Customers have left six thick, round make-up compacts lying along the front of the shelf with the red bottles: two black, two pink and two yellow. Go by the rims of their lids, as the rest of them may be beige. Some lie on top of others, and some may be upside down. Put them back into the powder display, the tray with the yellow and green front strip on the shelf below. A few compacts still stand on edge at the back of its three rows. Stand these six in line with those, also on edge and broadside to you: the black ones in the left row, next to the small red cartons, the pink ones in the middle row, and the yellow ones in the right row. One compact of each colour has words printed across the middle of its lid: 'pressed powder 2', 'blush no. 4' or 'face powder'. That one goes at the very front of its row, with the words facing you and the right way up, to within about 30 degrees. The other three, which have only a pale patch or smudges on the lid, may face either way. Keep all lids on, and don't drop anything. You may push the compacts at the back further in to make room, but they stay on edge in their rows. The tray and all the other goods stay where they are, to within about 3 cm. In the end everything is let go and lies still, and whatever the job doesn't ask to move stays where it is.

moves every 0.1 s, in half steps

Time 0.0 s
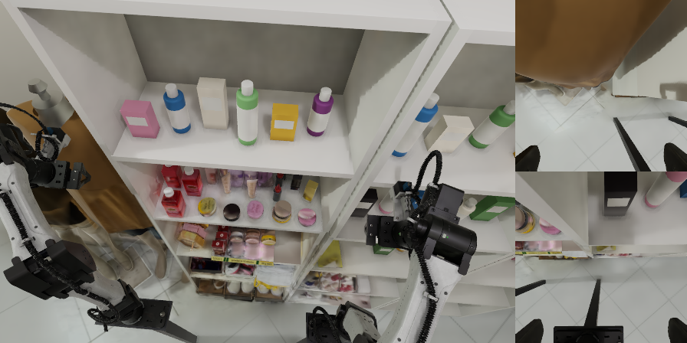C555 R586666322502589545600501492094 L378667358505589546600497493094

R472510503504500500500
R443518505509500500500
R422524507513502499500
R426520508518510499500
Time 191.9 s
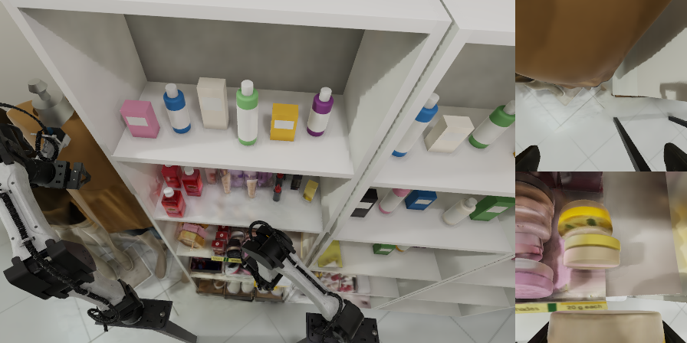C555 R524806348516577562599487490070 L378667358505589546600497493094

R489528539506494507500
R494526532504496506500
R494520528504494506500
R493516525504494506500
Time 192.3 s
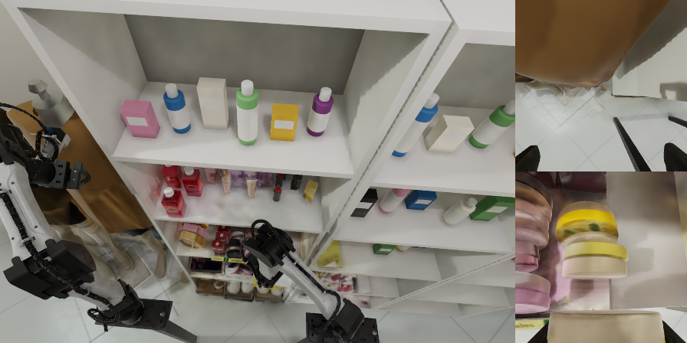C555 R524811352516576563599487491070 L378667358505589546600497493094

R494514524504496506500
R494514524504496506500
R494514524504496506500
R495512522504496506500
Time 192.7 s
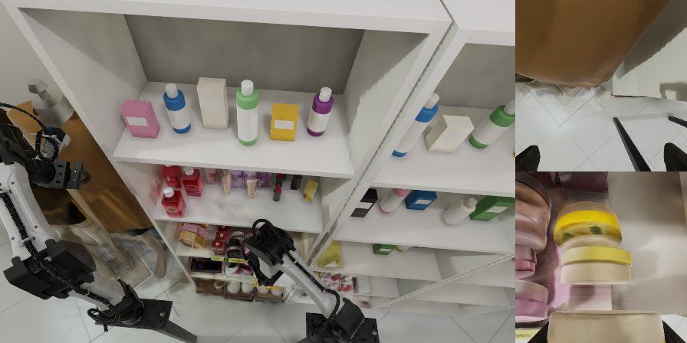C555 R524813354515576563599487491070 L378667358505589546600497493094

R494508517504496506500
R493504515504496506500
R492502514506496507500
R492500514506496507500
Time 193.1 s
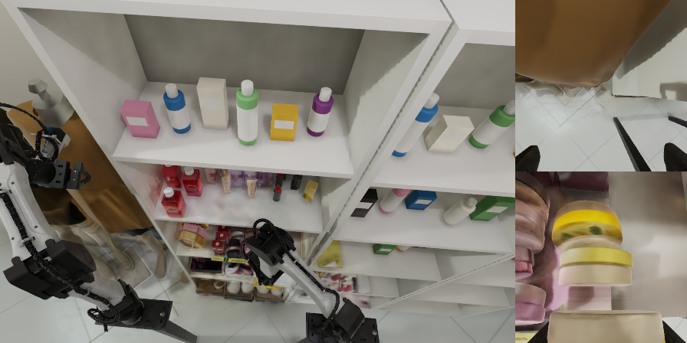C555 R524814354515577562599487492070 L378667358505589546600497493094

R492500514506498507500
R492500514504498506500
R494500513504498506500
R494498508
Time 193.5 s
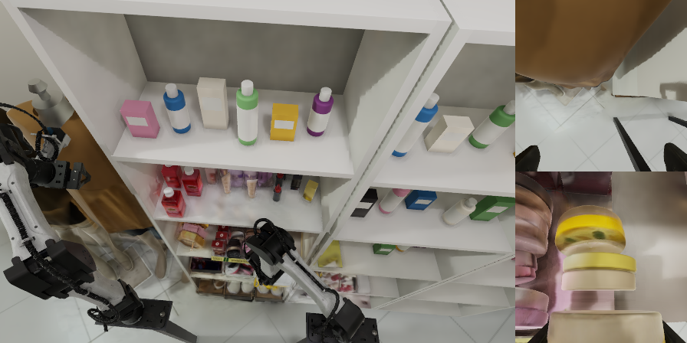C555 R523814356513576564599489492070 L378667358505589546600497493094

R496498505
hold
hold
hold
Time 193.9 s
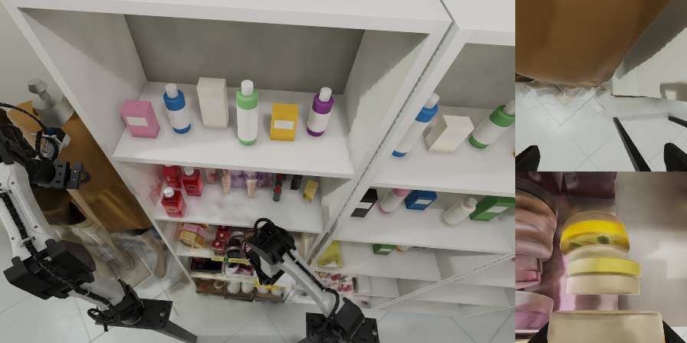C555 R523814356512576564599491493070 L378667358505589546600497493094

R502502496
R502502496
R503502497
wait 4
R503506499496500498500
R503512499494500499500
R504516500492502499500
R505520502492502499500
R505520502490502498500
